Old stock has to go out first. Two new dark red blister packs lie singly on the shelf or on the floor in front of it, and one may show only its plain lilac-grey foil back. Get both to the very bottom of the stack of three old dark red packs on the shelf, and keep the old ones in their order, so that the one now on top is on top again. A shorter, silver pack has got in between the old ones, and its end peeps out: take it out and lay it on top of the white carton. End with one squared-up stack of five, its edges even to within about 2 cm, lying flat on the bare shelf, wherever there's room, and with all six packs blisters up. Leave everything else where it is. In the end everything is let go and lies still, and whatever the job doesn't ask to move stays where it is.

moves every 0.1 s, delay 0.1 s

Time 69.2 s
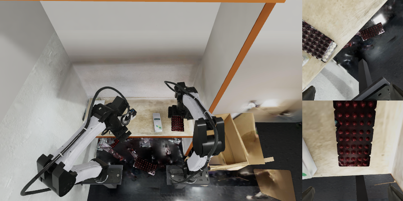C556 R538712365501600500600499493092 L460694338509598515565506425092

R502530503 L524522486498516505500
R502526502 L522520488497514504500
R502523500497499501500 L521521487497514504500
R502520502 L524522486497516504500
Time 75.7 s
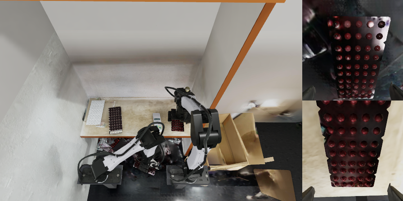C556 R539724366500600498600500493092 L489814328497600500463499407092

L502501499
L502501499
L502500499
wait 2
R500504500 L501504498
R501509500 L500508496
R501516499 L499513495
R502518498 L498514494
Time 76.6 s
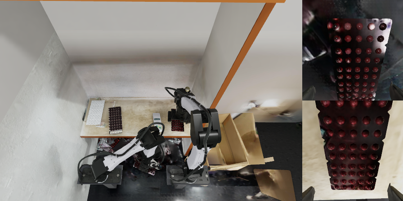C556 R539727367500600499600500493092 L489817327498600500463499407092

R501514498 L499511495
R501510498 L501510496
R500508499 L502509497
R500507499 L502509498
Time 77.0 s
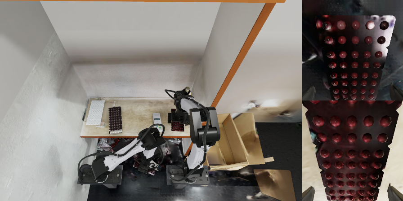C556 R540731366500600498600500493092 L489821327498600500463499407092

R500507499 L501508497
R500504499 L502508497
R500502499 L502508498
L502507498
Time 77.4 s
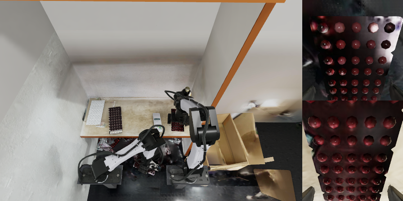C556 R540732366500600498600500493092 L489824327498600500463499407092

L502504498
L502502497
L502502497
L502502497
L502502498
L502502498
L502502498
L502502498
L502502498
L502502497
L502502497
L502502498
L502502498
R500501499500500500492 L502502498499500500492
R501501499500500500492 L502502497499500500492
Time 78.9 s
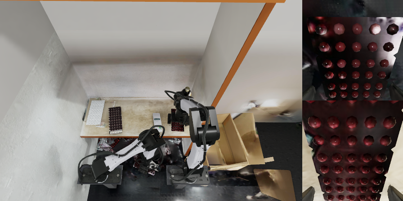C556 R540733366501600499600499493087 L489824327498600500463499407087

R499501499500500501484 L502501497499500500484
R498501499499500501484 L501501496500500500484
R498501498499500501484 L501500497500500500484
R498501498499500501484 L500500496500500501484
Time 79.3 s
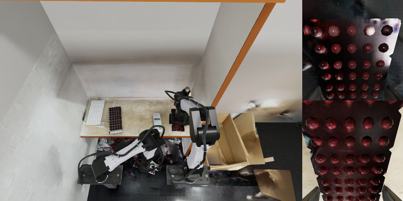C556 R540733367501600499600499493077 L489824327498600499463499407077

R498501498499500501492 L500500497500500500492
R498501498499500501492 L500500497500500500492
R498490498499500501492 L499491497500499501492
R498479498 L499481497
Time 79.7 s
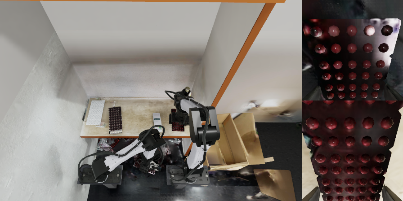C556 R540733367501600499600499493077 L489824327498600499463499407077

R495463501 L499462496500495500490
R494448508504500501490 L504444498501492499490
R485449517508500501490 L512438502502489497490
R478455520511500501490 L513441502502488496490
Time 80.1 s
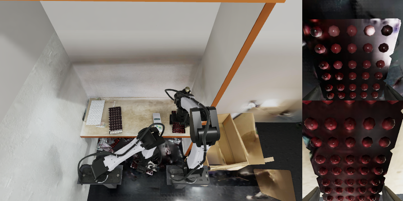C556 R539724363501600491600499494077 L486810325496600498469497405077

R471464516510499501490 L509446499502487497490
R477471512508501501490 L504462497501490499490
R472474512508502501490 L503463495501490499490
R465477512508502500490 L501459494501490499490
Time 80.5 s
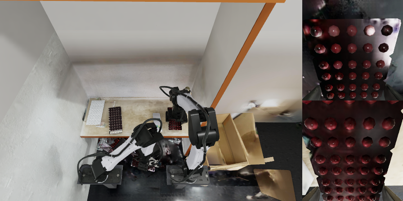C556 R531721364501600492600499497077 L486798325496600498479497402077

R456479511508501500490 L505449496501489498490
R468482511507502500490 L507461498502491497490
R469486510505503500490 L508462499502491497490
R465488509504503500490 L501459494501490499490
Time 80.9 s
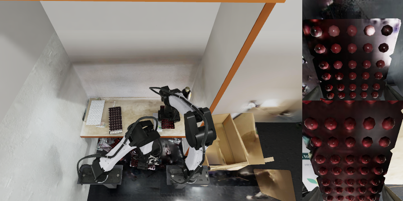C556 R520719365500600495600500499077 L485786324496600498488498401077

R456489508504502500490 L500451493501488499490
R467488508504502500490 L506462497502491497490
R468487508504503500490 L506462498502490497490
R464487508504503500490 L500460495501490499490
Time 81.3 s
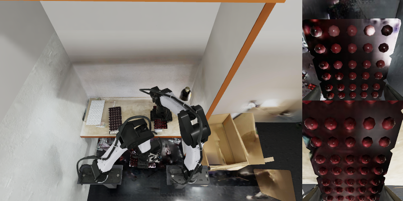C556 R509719365501600495600499501077 L484774323495600498497498400077

R455488509504502501490 L499452495501488498490
R466488508504502501490 L505463498503491496490
R467488507504502501490 L503464498502491497490
R463487507504502501490 L497462495501490499490
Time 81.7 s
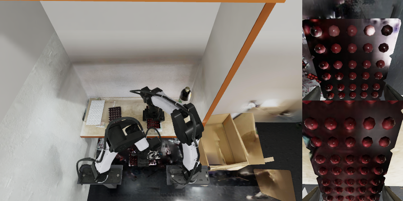C556 R499719365501600495600499503077 L484762323496600498506498400077

R453488507505501501490 L498454497501489498490
R465489505504502501490 L503465500502491496490
R465490505504502501490 L504470500502491497490
R462489506504502501490 L502470499502491498490
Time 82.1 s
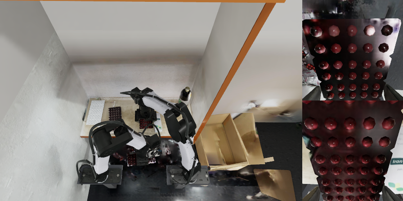C556 R487719365501600495600499504077 L482752321494600497514497401077

R456490507504501501490 L505467501502491497490
R460498504504501501490 L511473505504493495490
R467505505504502501490 L511483505504496495490
R478502505504503501490 L508489503503497497490
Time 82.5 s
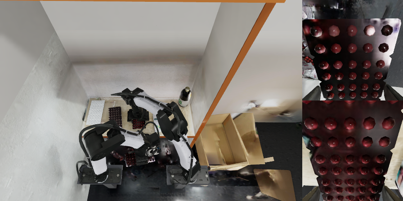C556 R478723365503600494600498506077 L482747321495600497519498402077

R484504507504503502490 L506490502502498497490
R488504508505503502490 L507490503502498497490
R490507506505502502490 L507490503502499497490
R494510502503502500490 L507491502502499497490
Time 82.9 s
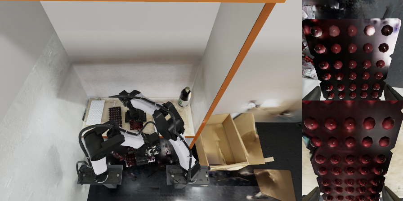C556 R475726367500600497600500505077 L482747321495600497520498402077

R497507499 L508491502503499497490
R497505499 L508491502503499497490
R496504500 L508490503503499497490
R495505501 L507491503502499497490
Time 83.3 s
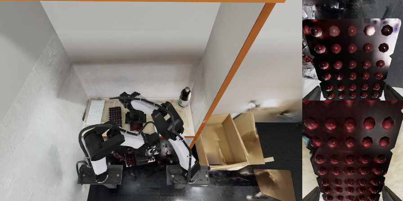C556 R475730366500600497600500505077 L482747321495600497520498402077

R496505500 L507491504503499497490
R496506500 L508490503503499497490
R496504500 L508490503503499497490
R496501500 L507491504503499497490
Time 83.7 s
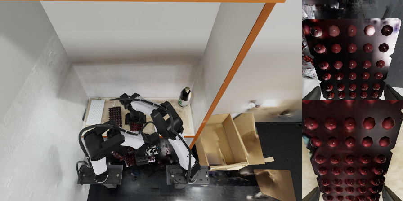C556 R475732366501600497600500504077 L482747321495600497520498402077

R496498500 L507491503503499497490
R496498500 L507491503503499497490
R496498500 L507491503502499497490
R496498500 L507491503502499497490
R496498500 L508490503503499497490
R496498500 L508490503503499497490
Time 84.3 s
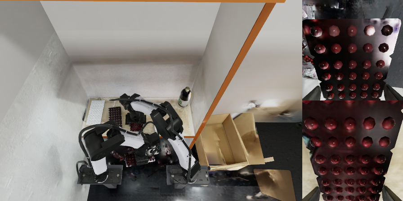C556 R475733366501600497600499504077 L482747321495600497520498402077

R497498501 L507491503503499497490
R498498501 L507491503503499497490
R498498502 L507491503503499497490
R499498502 L507491503502499497490
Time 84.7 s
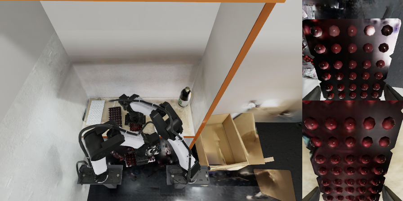C556 R474733366501600498600499503077 L482747321495600497520498402077

R499498502 L507490503502499497490
R499498502 L508490503503499497490
R499498502 L508491503503499497490
R499498502 L508491503503499496490
R499498502 L508491504503499497490
R499498503 L507491503502499497490
R500498503501500500515 L507491503502499497490
R500498503501500500515 L508491503503499497490
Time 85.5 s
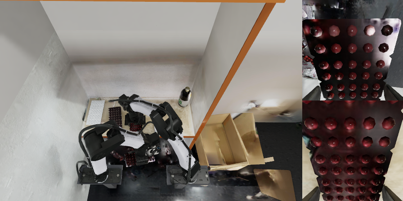C556 R474733366501600498600499503086 L482747321495600497520498402077

R499498502501500500510 L508491503503499497490
R499498502 L508491503503499497490
R499498502 L508491504503499497490
R500498503 L507491504503499497490
R500487504 L508491504503499497490
R499475504 L507491503503499497490
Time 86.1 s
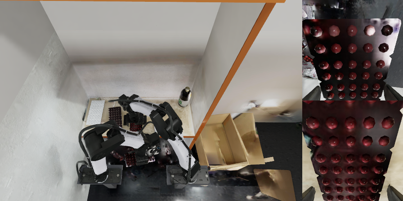C556 R474732366502600497600498503091 L482747321495600497520498402077

R504462507 L508491503503499497490
R509455509503499502500 L507491504503499497490
R509461509504499503500 L507491504503499497490
R518460512507499504500 L506483504503497497490
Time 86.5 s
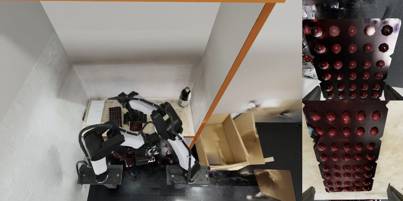C556 R476726365504600496600496504091 L482747321495600497520498402077

R529458515508499505500 L505475505503496497490
R536461512508499504500 L507472506503495496490
R541468509507498502500 L508467508504494495490
R543474506506497501500 L505463508504492495490
